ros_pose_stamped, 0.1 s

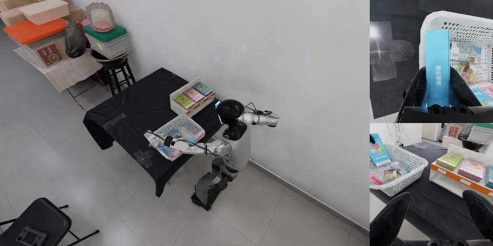R 189 -207 189, 89 35 -30, 41 -90 17, 78. L 396 251 134, 38 -34 -86, -18 -94 30, 22. Camera -151 657 1172, 38 -50 -78, -79 -61 0
right_pose: {position: {x: 0.1885, y: -0.2068, z: 0.1888}, orientation: {x: -0.775, y: -0.220, z: -0.589, w: 0.060}}
right_gripper: {position: 0.0780}
left_pose: {position: {x: 0.3961, y: 0.2509, z: 0.1336}, orientation: {x: 0.962, y: -0.059, z: 0.206, w: 0.167}}
left_gripper: {position: 0.0223}

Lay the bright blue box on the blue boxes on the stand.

right_pose: {position: {x: 0.1921, y: -0.2047, z: 0.1907}, orientation: {x: -0.769, y: -0.218, z: -0.595, w: 0.085}}
right_gripper: {position: 0.0573}
left_pose: {position: {x: 0.3946, y: 0.2512, z: 0.1419}, orientation: {x: 0.963, y: -0.053, z: 0.206, w: 0.168}}
left_gripper: {position: 0.0172}
